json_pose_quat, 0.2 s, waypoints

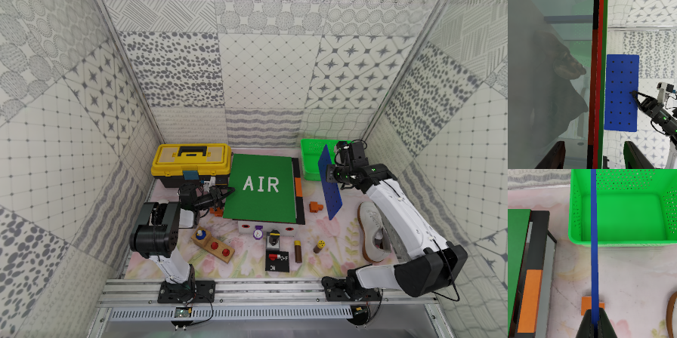R 360 -247 260, 65 -2 -76, -5 -100 -1, 5. L 343 155 138, 41 -90 -10, 2 -10 99, 50. Camera -132 80 886, 63 -2 -77, -1 -100 2
{"right": {"position": [0.360, -0.247, 0.260], "rotation": [0.003, 0.938, -0.027, 0.344], "gripper": 0.005}, "left": {"position": [0.343, 0.155, 0.138], "rotation": [0.653, 0.727, 0.150, 0.150], "gripper": 0.050}}

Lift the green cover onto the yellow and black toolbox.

{"right": {"gripper": 0.000}, "left": {"position": [0.354, 0.153, 0.147], "rotation": [0.654, 0.723, 0.147, 0.169]}}
